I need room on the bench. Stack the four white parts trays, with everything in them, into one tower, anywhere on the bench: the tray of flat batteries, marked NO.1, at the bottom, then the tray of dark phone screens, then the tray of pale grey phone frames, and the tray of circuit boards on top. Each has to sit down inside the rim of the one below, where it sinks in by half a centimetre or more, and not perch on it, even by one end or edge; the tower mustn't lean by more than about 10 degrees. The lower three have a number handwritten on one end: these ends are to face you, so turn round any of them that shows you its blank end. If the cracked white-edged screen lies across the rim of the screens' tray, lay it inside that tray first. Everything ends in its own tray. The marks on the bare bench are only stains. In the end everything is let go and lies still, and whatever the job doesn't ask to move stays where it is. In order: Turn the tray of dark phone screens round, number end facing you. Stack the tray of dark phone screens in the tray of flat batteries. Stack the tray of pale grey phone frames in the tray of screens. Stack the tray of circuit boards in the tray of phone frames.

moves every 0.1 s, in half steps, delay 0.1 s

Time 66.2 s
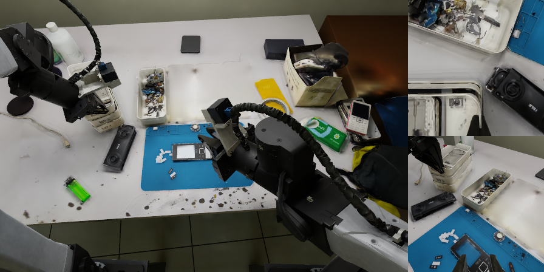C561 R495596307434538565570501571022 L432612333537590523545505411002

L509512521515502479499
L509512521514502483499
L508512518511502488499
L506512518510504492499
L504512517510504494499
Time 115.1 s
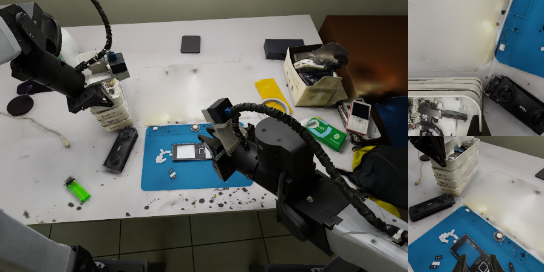C561 R495596307434538565570501571022 L438605333534592520538506408002

L500502500504500493499
L500502500504500491499
L500504500504500491499
L500504498502500492499
L501504496502500492499
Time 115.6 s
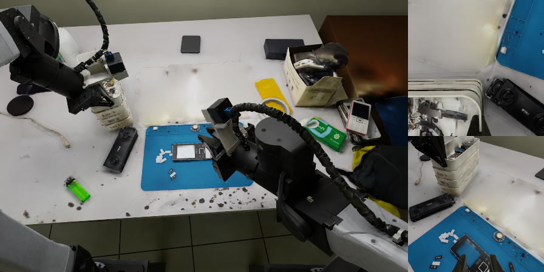C561 R495596307434538565570501571022 L438605333538590522539506408002

L501504496502500492499
L501506496502500490499
L501506496502500492499
L499506496502500492499
L501506496
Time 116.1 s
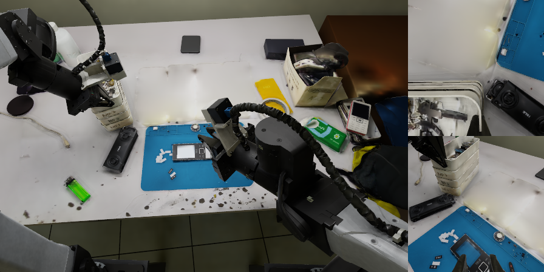C561 R495596307434538565570501571022 L438605333541588523539506408002

L501506496
L501506494
L501506494
L501504494
L501504494
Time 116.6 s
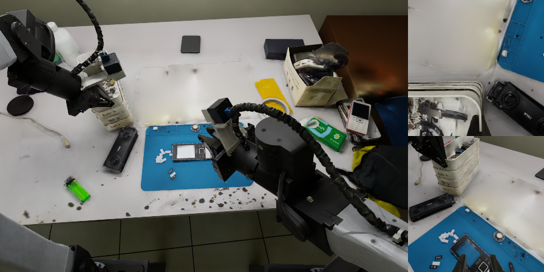C561 R495596307434538565570501571022 L438606334542588524539507408002

L499504494
L499504494
L499504494
L501504494
L501504494
L501504494
L501504494
L501514496493500504499
L500524498487500509499
L499522498487500509499
L494522499487498509499
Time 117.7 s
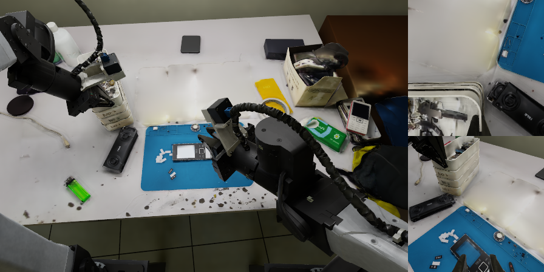C561 R495596307434538565570501571022 L438606334542587525539507408002

L497522497488498507499
L497520495488498507499
L497520495489498503499
L497520495492498500499
L495520495491498502499
L495520495491498502499
L495508495492498500499
L495496495493498496499
L495496495492498498499
L497498495492498498499
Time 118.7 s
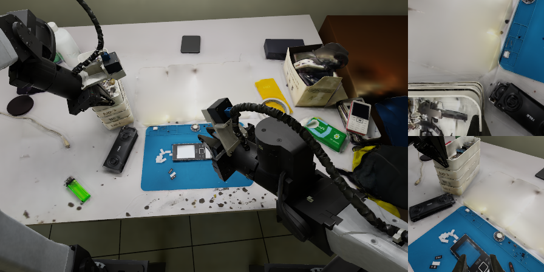C561 R495596307434538565570501571022 L438606335542587524539507408002

L500498492492498498520
L500498492492498498520
L500496492494498499515
L502486492
L502482492
